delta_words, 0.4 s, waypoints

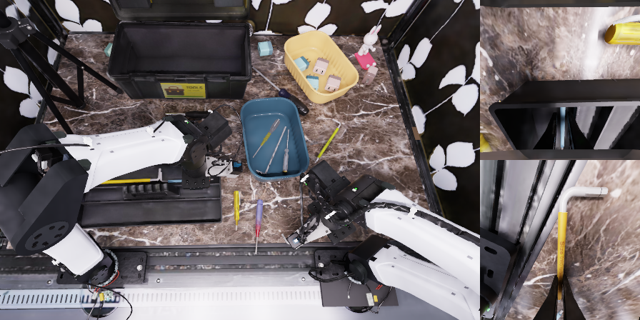R 231 685 100, 3 100 -5, -50 6 86, 7. L -90 684 221, -1 100 -1, 5 -1 -100, 16. Camera 700, 3 93 38, 100 -3 0

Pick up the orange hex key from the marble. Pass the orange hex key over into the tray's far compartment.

R left 30 up 62 away 28 tipaway 6 cw 9 tipleft 14 close 7 L right 9 up 52 away 7 tipaway 2 ccw 5 tipright 14 close 1
